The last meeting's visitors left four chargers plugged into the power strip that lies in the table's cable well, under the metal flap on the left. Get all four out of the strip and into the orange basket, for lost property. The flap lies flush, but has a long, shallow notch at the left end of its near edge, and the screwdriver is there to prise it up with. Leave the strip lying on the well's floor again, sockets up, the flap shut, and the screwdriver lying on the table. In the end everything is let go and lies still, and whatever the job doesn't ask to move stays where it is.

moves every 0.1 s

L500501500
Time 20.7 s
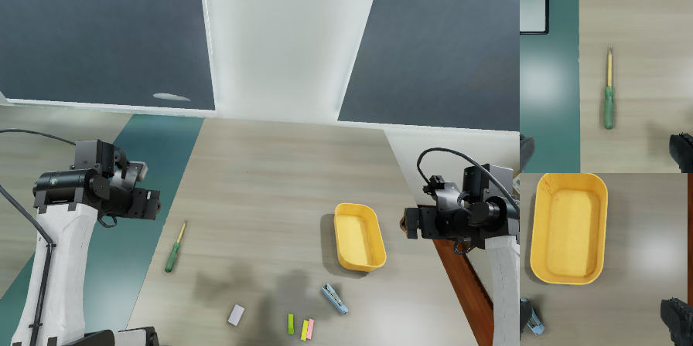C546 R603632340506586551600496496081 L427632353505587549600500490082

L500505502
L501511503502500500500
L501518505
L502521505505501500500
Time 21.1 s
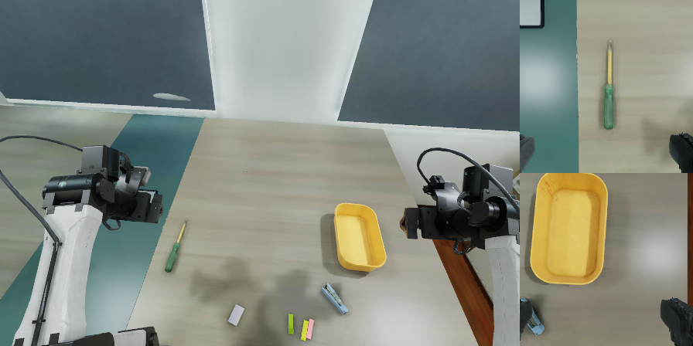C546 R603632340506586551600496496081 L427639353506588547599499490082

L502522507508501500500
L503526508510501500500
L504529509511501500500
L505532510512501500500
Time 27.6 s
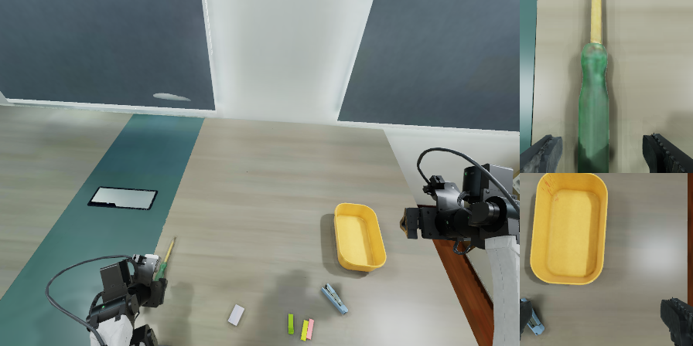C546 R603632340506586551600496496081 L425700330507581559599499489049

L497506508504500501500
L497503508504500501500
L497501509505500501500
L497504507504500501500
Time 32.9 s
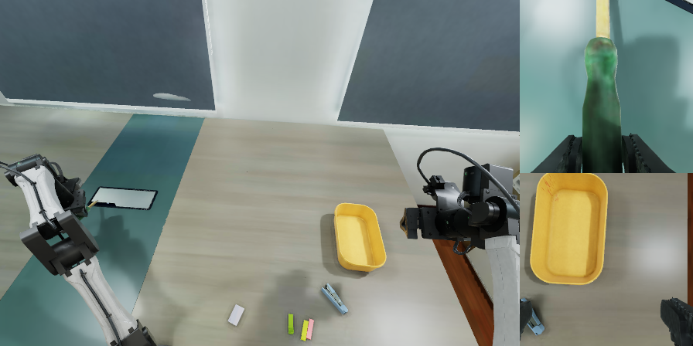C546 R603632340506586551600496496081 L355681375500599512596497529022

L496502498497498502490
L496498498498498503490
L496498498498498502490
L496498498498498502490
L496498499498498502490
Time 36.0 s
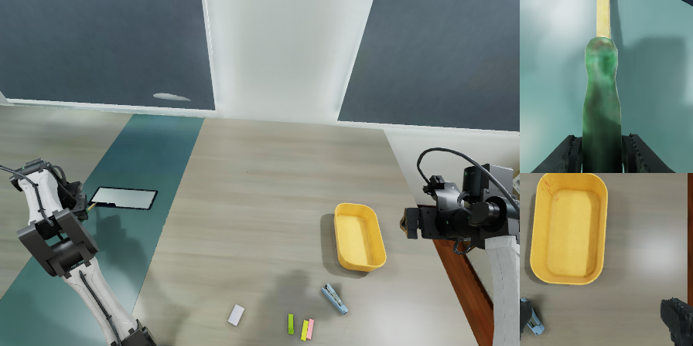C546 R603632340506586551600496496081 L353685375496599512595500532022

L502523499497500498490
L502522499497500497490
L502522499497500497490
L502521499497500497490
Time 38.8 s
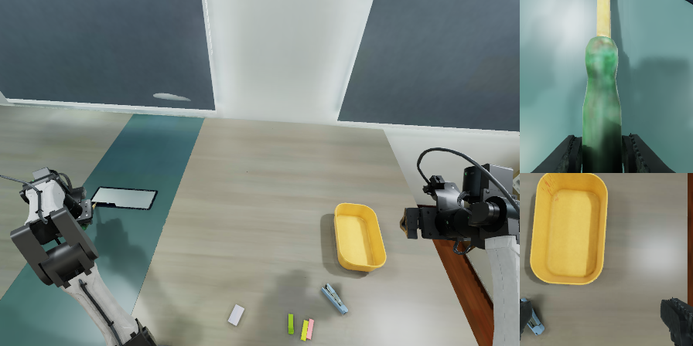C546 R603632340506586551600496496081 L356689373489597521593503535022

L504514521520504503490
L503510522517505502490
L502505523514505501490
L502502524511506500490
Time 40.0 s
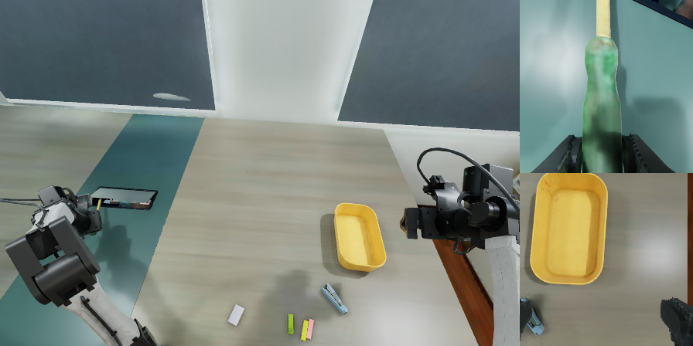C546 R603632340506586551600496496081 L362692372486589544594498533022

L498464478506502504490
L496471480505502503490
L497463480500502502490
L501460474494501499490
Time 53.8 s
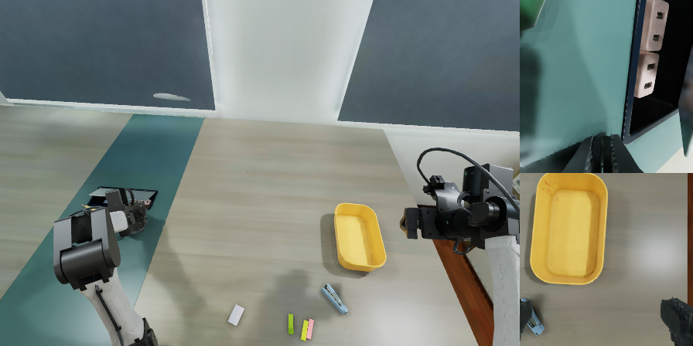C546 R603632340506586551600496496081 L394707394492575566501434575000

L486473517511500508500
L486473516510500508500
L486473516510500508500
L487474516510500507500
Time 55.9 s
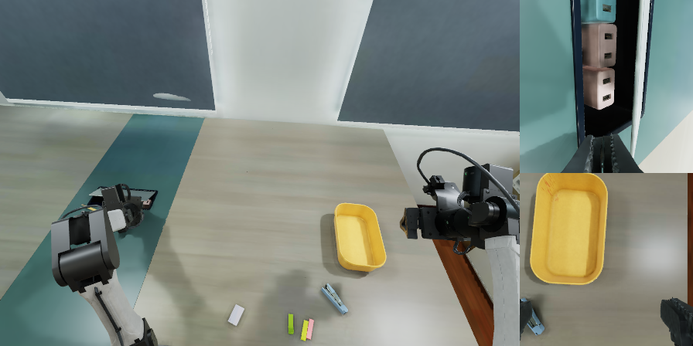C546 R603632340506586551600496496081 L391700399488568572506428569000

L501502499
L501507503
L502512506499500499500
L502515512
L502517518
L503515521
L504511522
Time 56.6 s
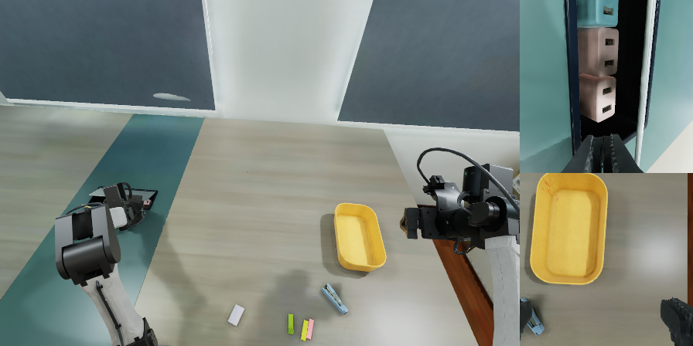C546 R603632340506586551600496496081 L390702403488568572506428569000

L506504521498500500500
L506502519
L505497517496498501500
L506490519497498502500
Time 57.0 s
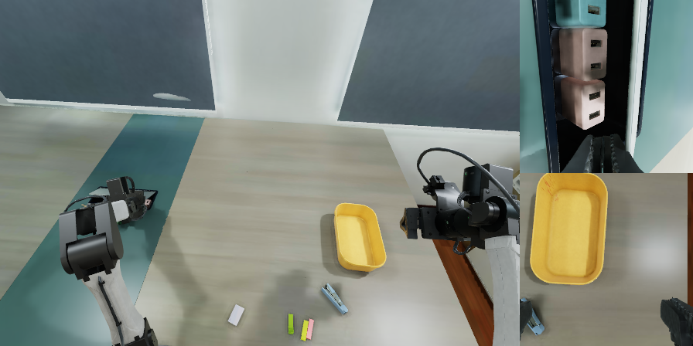C546 R603632340506586551600496496081 L390702407486571569505431572000

L507484524494496505500
L507482526491495507500
L507487528487493509500
L508496524483492510500
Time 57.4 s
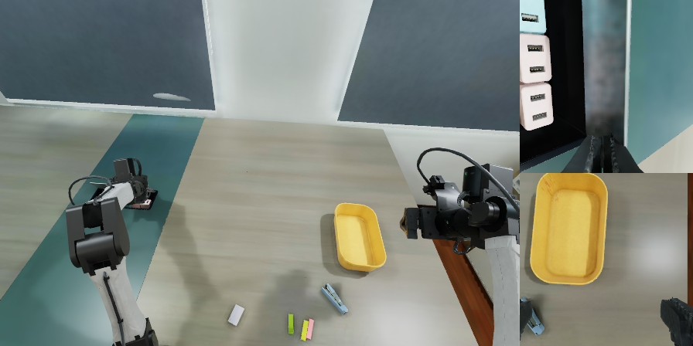C546 R603632340506586551600496496081 L391692417477573564508436576000

L506505520481491510500
L505510517480491511500
L504514515481491510500
L504518512481492510500
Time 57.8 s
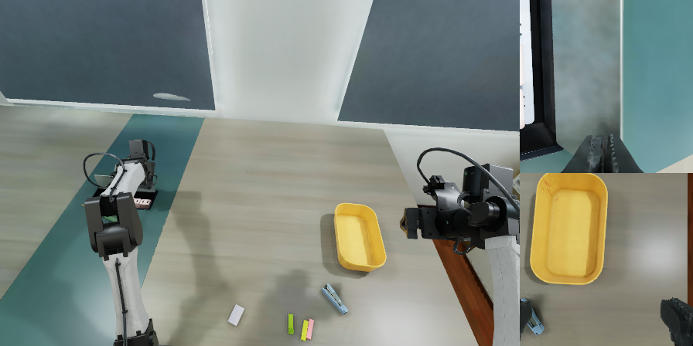C546 R603632340506586551600496496081 L392688424465580549508451587000

L503519509487494507500
L503520509494497504500
L499521501498499501514
L496521493497500500507
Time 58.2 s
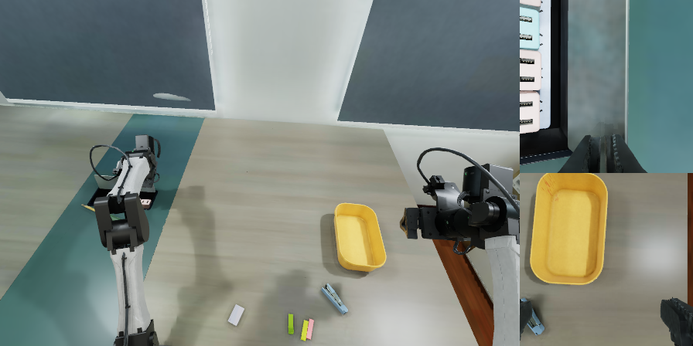C546 R603632340506586551600496496081 L391690423459583539507461592006

L492521486496500500507
L491514483497501499500
L487509479494501499511
L485502478494502499508
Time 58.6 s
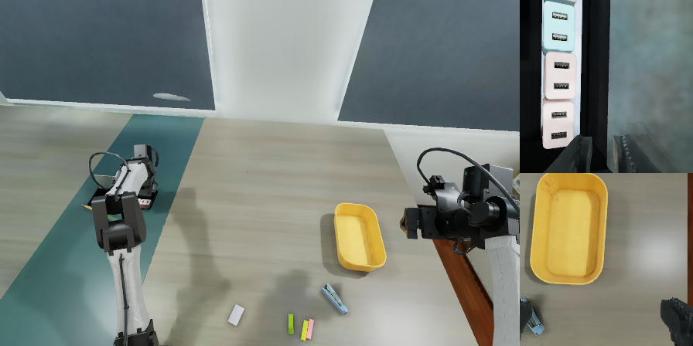C546 R603632340506586551600496496081 L388698417460586533506466594015

L488504484492503499516
L493511485490503499512
L497515488489503498506
L500515492491503499500
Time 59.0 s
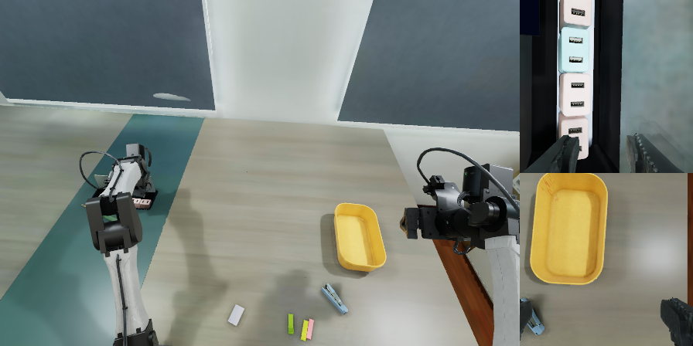C546 R603632340506586551600496496081 L384696415461587531507469595028

L501523492490503498511
L501529490488502498512
L500531491488502497507
L499529491489501498500
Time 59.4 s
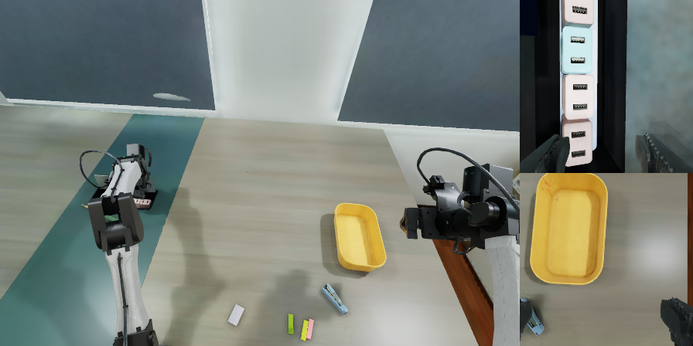C546 R603632340506586551600496496081 L384698415462589527508474596040

L499527490489501498500
L499526490489501498500
L500523491490502498500
L501522490491502498500
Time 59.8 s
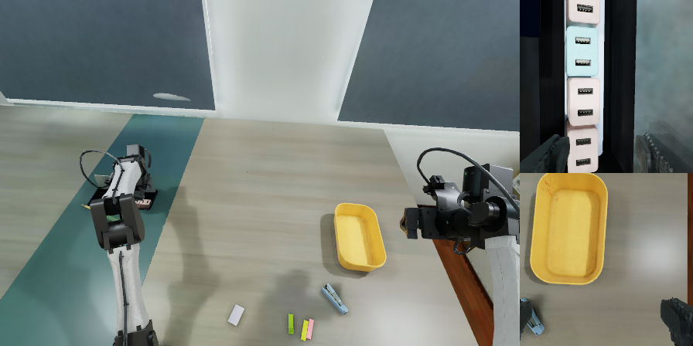C546 R603632340506586551600496496081 L383701414463590523508478597040

L502520490492501498500
L502518492494501499500
L502518493494501499500
L502518493494501499500
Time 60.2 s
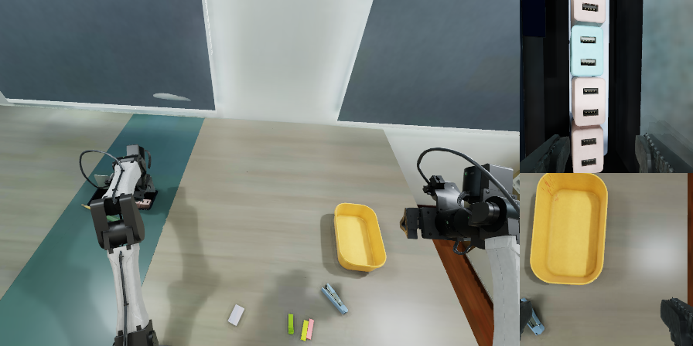C546 R603632340506586551600496496081 L383701413463590522508480598040

L502517493495501499500
L502513495496501499500
L501506497
L501503498
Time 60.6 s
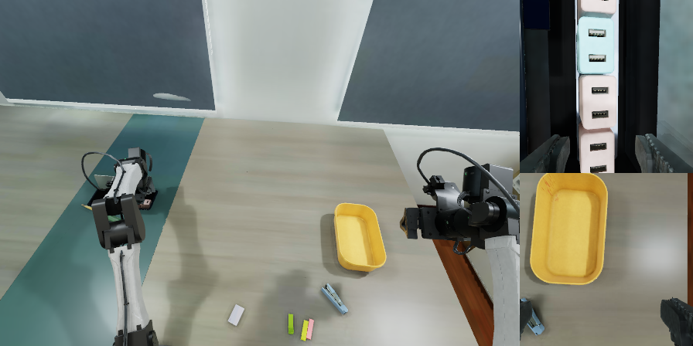C546 R603632340506586551600496496081 L383705412464591519509483598040

L500502498
L500502499
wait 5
L496508500
L493516502
L490521502
L490521504
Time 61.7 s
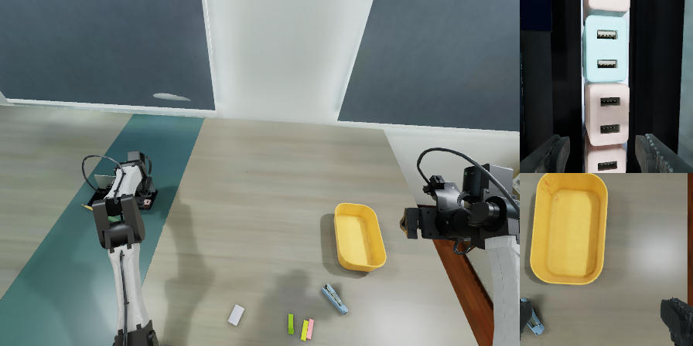C546 R603632340506586551600496496081 L381710412465592517508485599040

L492515506
L494508506
L494508505502499501495
L494504505502499501495
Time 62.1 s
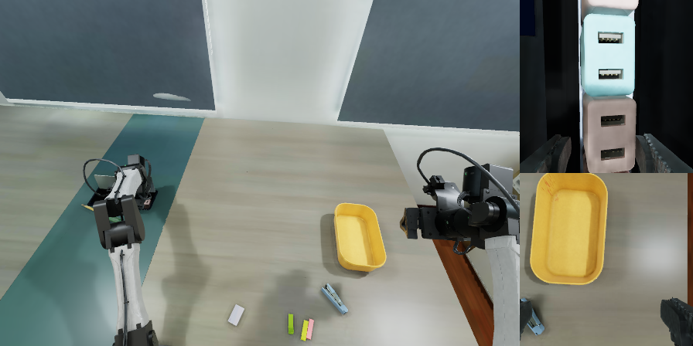C546 R603632340506586551600496496081 L380714412465592517509485598037

L494504505
L494506504
L493505505
L493504503
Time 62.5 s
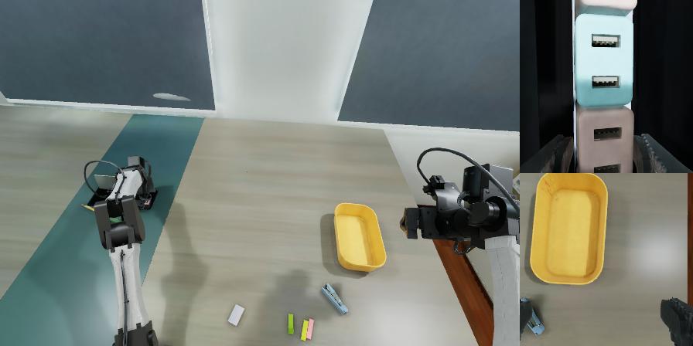C546 R603632340506586551600496496081 L379716414465592518508484598035

L494502502
L495500501
L495500501
L495500500
L496500500
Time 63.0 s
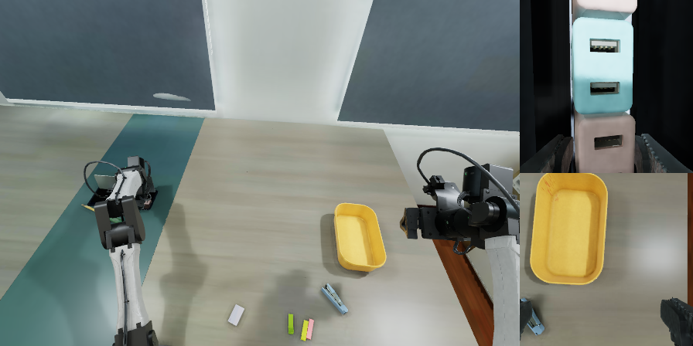C546 R603632340506586551600496496081 L379717414465592519508483598035

L496500500
L496500500
L497499500
L497499500
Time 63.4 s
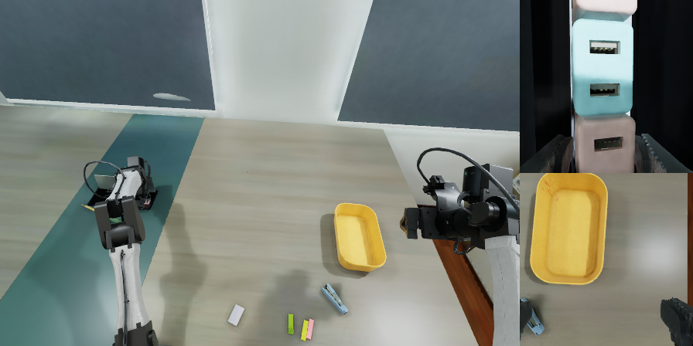C546 R603632340506586551600496496081 L379717414465592518508484598035

L497499500
L498499500
hold
L499499500500500501465
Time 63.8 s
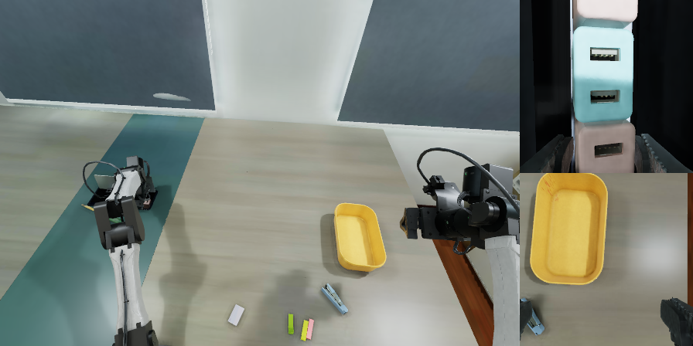C546 R603632340506586551600496496081 L378717413464592518508484598032

L500500500500500501465
L502500503501500500473
L503500503502500500474
L503500503501500500474
L502493500502500495490
L502485498502500490490
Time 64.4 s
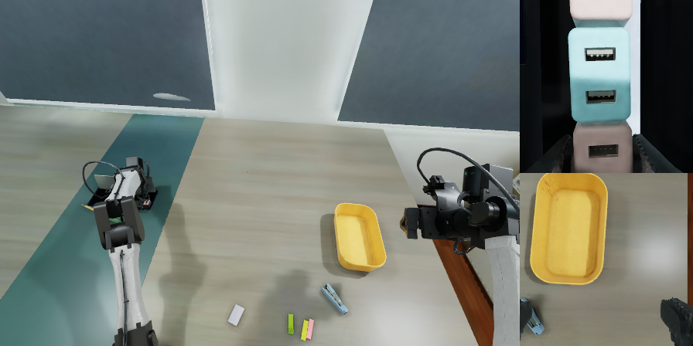C546 R603632340506586551600496496081 L377716413465592517508485599027

L502477496503500486490
L502470495504500484490
L502465496506500484490
L503461498507500485490
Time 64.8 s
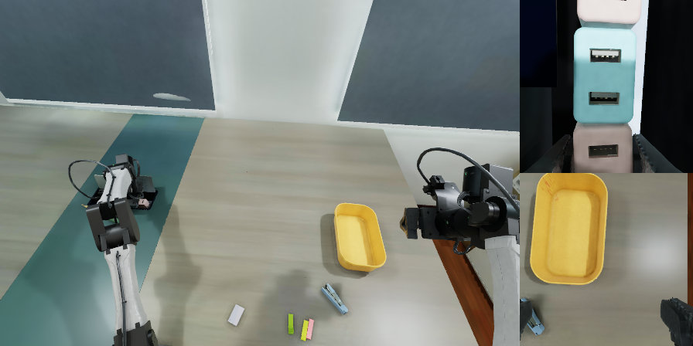C546 R603632340506586551600496496081 L376713411476595518504483598027

L503456499509500487490
L503452500510500490490
L504448501510500494490
L504441502511500496490
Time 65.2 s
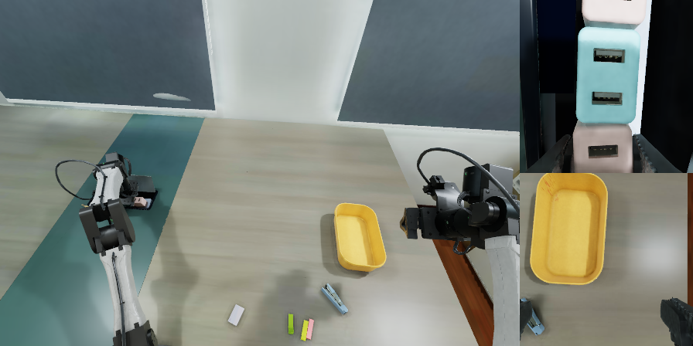C546 R603632340506586551600496496081 L375709410484597521501479598027

L505445502510500498490
L505449504509501499490
L505454505508501500490
L503457506508500500490
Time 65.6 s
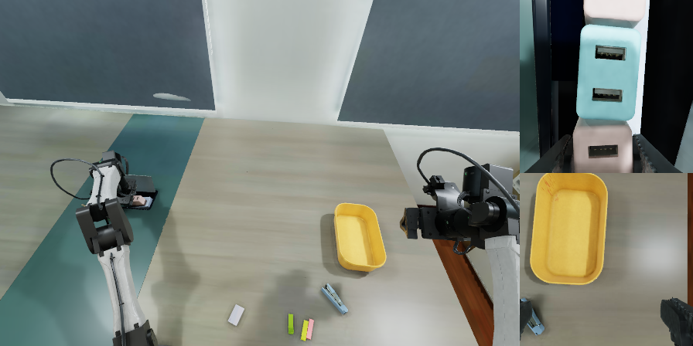C546 R603632340506586551600496496081 L376707409487597522500478598027

L502457506508500501490
L502457506508500501490
L501457506508500502490
L500461507508500502490
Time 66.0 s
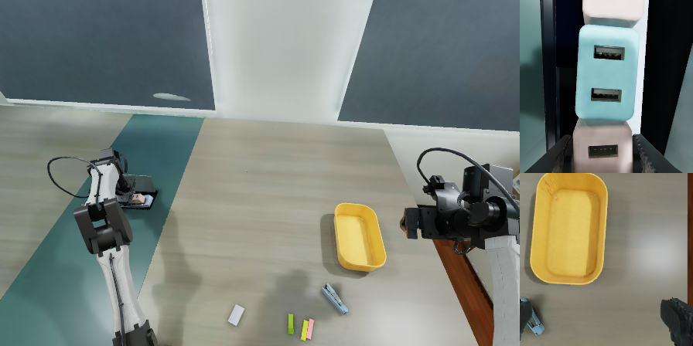C546 R603632340506586551600496496081 L377702409488596524500476597027

L499471508507500502490
L498485507505500501490
L499500504
L500508501
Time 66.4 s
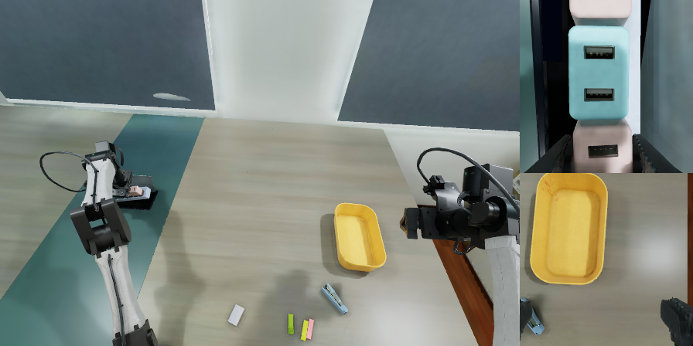C546 R603632340506586551600496496081 L376694411486595529501471596027

L500508501
L500508501
L500508501
L500508500
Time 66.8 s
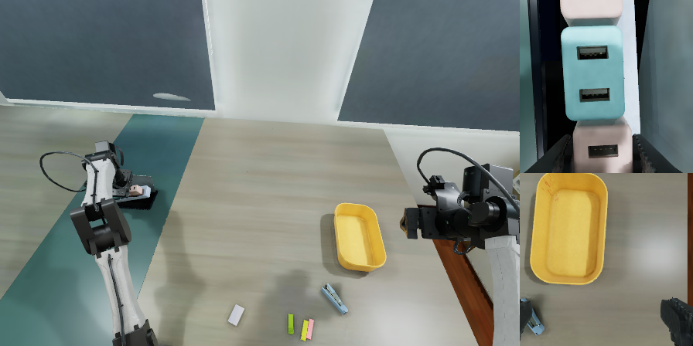C546 R603632340506586551600496496081 L376694411486594530501470595027

L500508500
L500508499
L500506499
L500506499
L500506499
L500506499
L500505499
L500505499
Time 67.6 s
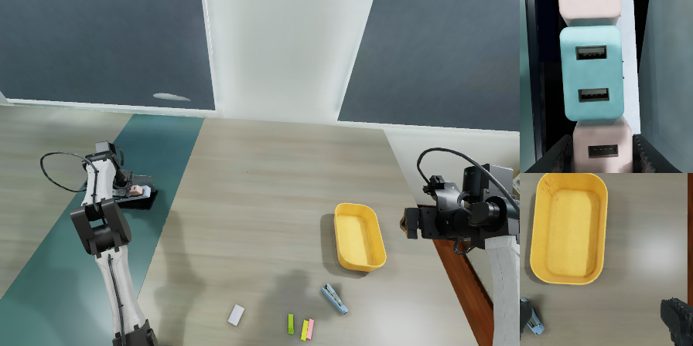C546 R603632340506586551600496496081 L376695411486594530501470595027

L500505499
L500504499
hold
hold
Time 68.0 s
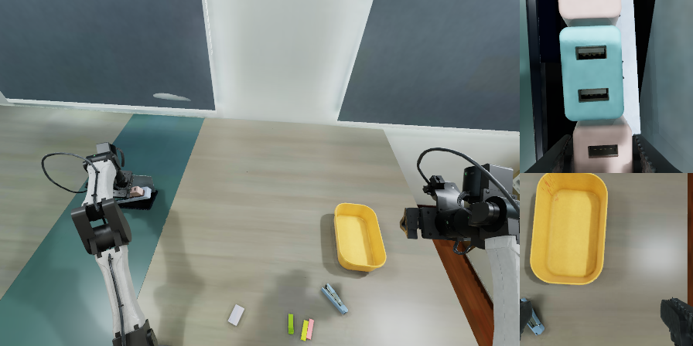C546 R603632340506586551600496496081 L376696411487595529501471596027

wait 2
L509492498
L517484497499500500490
L525477496498500501490
L530465497
L535458496499501504490
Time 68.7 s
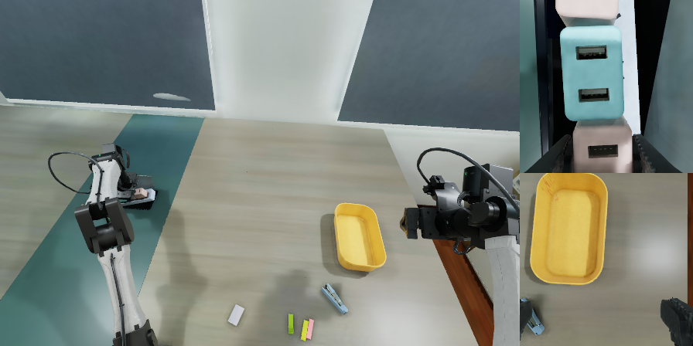C546 R603632340506586551600496496081 L382697410488596525500475597027

L535452494499501506490
L532450491499500508490
L530452489499500510490
L529457486498500511490
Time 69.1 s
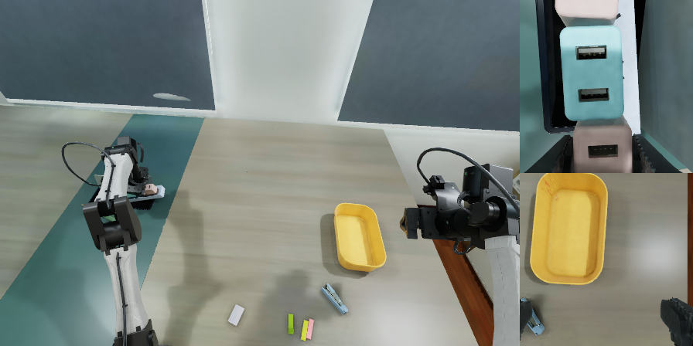C546 R603632340506586551600496496081 L393690409485596522504478597027

L529462483497500512490
L530467482497501511490
L530470481497501510490
L529472480499502509490
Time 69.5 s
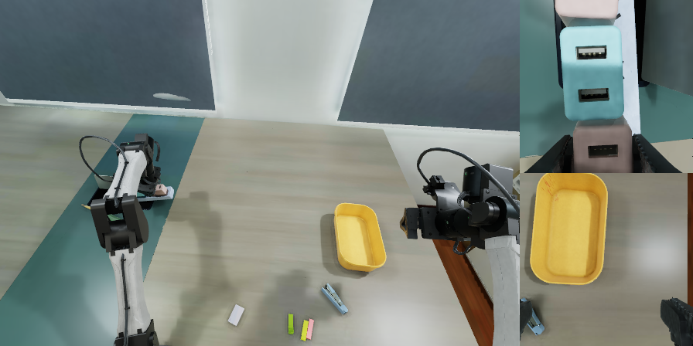C546 R603632340506586551600496496081 L404686406479596518509483598027

L527473479500503508490
L529475478502505507490
L530475481504506507490
L533476482505507506490
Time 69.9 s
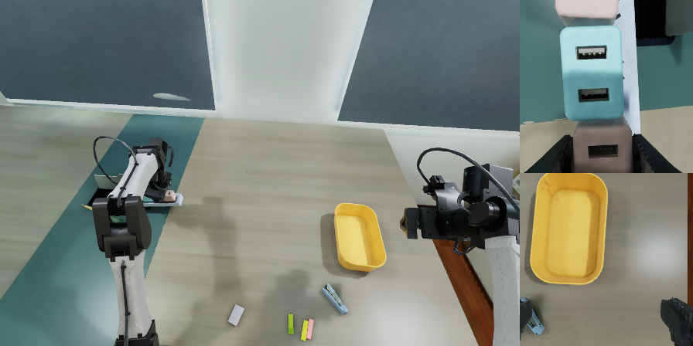C546 R603632340506586551600496496081 L414685398478596516516487598027

L535477483506507506490
L536478483506507506490
L535480482505507506490
L534480482505507505490
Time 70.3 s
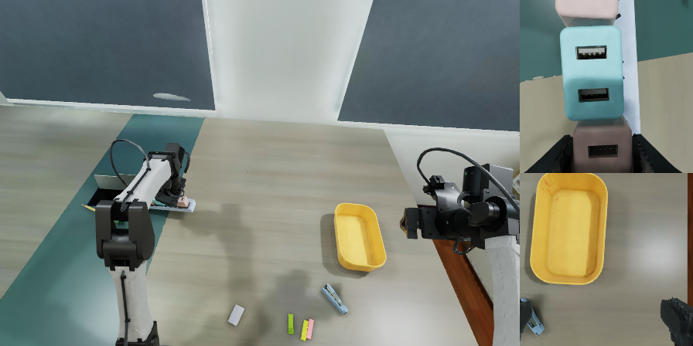C546 R603632340506586551600496496081 L427684393478596520525486596027

L533481481505507505490
L533482480505507505490
L534483480505507505490
L534483480505507505490
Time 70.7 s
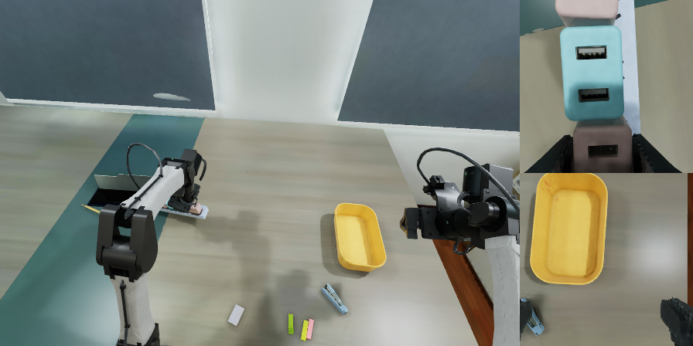C546 R603632340506586551600496496081 L440683387479595523535486593027

L533484480505507505490
L532484479505507505490
L532485479505507505490
L532485479505507504490
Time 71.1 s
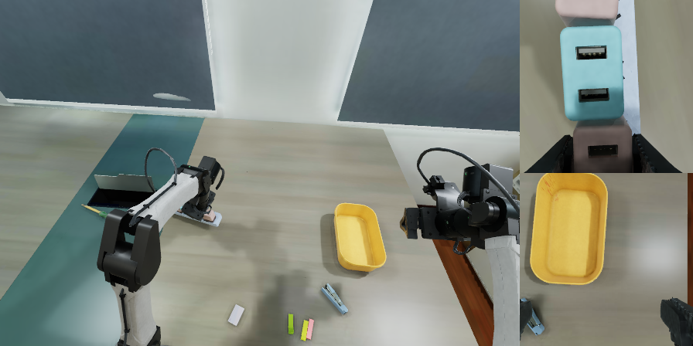C546 R603632340506586551600496496081 L453683381481595526544485589027

L532485479504507504490
L531486479504506504490
L530486478504506505490
L529487476504506505490
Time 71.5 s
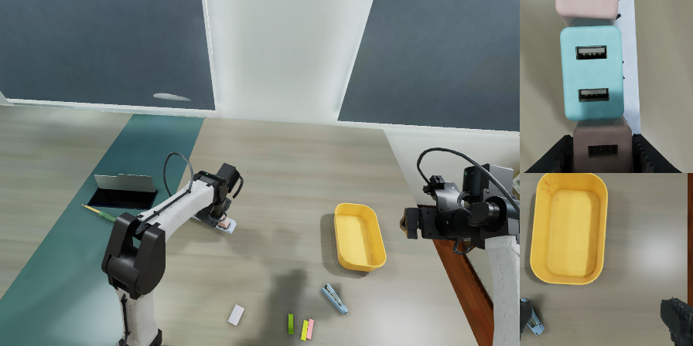C546 R603632340506586551600496496081 L466683376483594528552484584027

L529487476504507505490
L529487476504507505490
L528487477504506505490
L528487477504506505490
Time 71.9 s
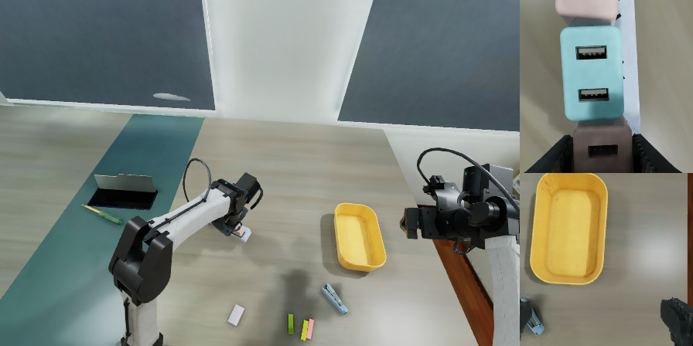C546 R603632340506586551600496496081 L479683369486594531561483578027

L527487477503506505490
L527488478503506505490
L528488480503506505490
L530489482504507505490
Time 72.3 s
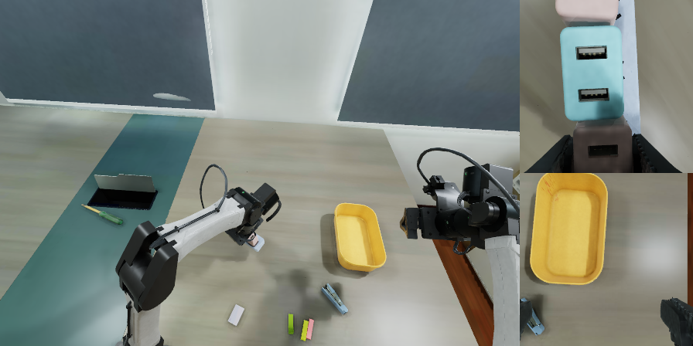C546 R603632340506586551600496496081 L491681362489594533567482572027

L531492482503507505490
L530495481503507506490
L529495481502507507490
L529495482503507507490
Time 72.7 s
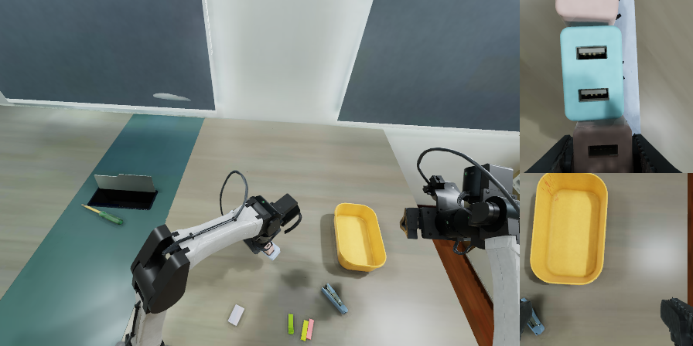C546 R603632340506586551600496496081 L504681356492593535574482565027

L529494482503507506490
L528495482503506506490
L526495482503506507490
L522501485503506508490
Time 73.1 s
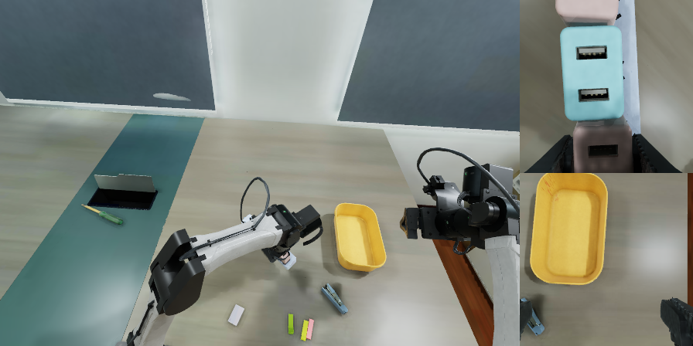C546 R603632340506586551600496496081 L517682350495593536580482558027

L517507486502505509490
L507516491501503510490
L500520495500502511490
L494513498501501510490
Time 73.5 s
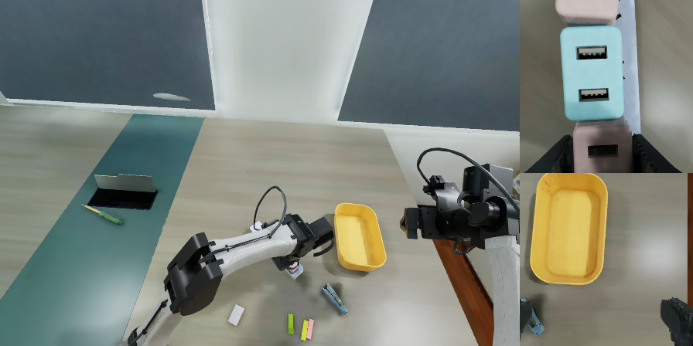C546 R603632340506586551600496496081 L522689346491594534583488555027

L494510500501500508490
L494507501502500507490
L494507501502500507490
L494505501502500507490
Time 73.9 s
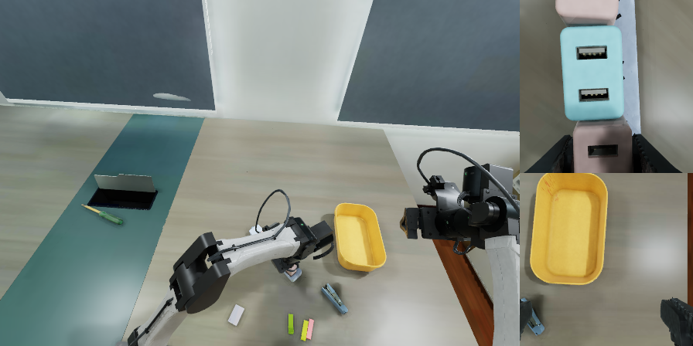C546 R603632340506586551600496496081 L521693346488594532583492555027

L494504501502500506490
L494503501502500506490
L494505500502500506490
L494507500501501507490
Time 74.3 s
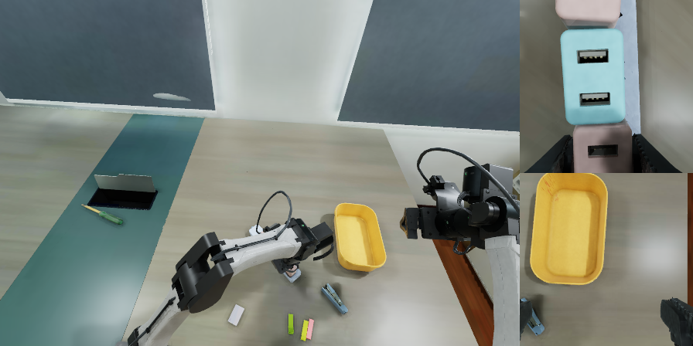C546 R603632340506586551600496496081 L521694347487594532583493555027

L494508499501500507490
L495509498500501506490
L495508497500501506490
L494508497500501506490
L494508497500500506490
L494508497500501506490
L494508497500501506490
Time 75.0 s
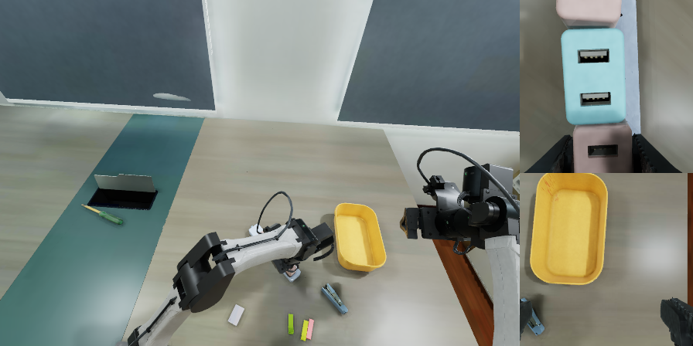C546 R603632340506586551600496496081 L521695347486593533583493555027

L494508497500501506490
L494508498499500505490
L494507498499500504490
L495507497498500504490
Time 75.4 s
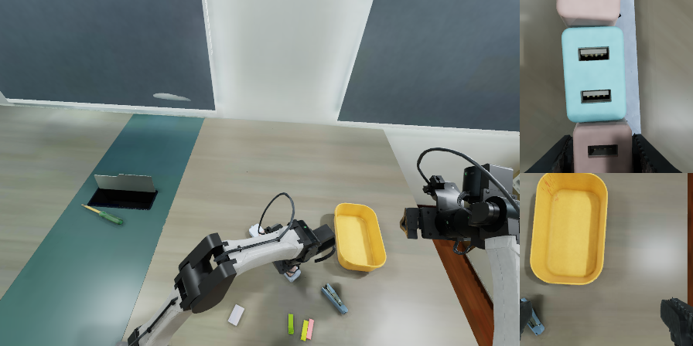C546 R603632340506586551600496496081 L521695347484593534584494554027

L495507496498500503490
L495507497498500503490
L494507497498500503490
L495507497498500503490
L495507497498500503520
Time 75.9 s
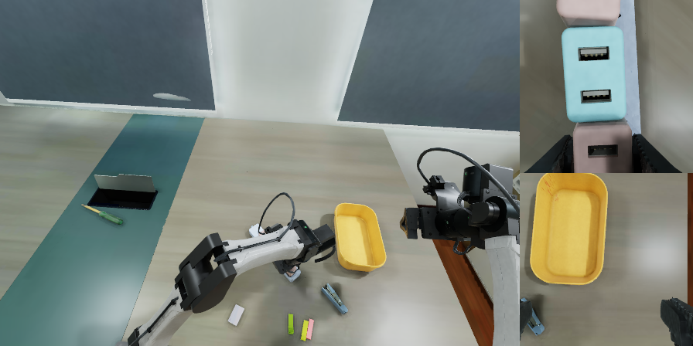C546 R603632340506586551600496496081 L521695347484593534584494554027

L495507497498500503520
L495507497498500503518
L496499497
L498492498
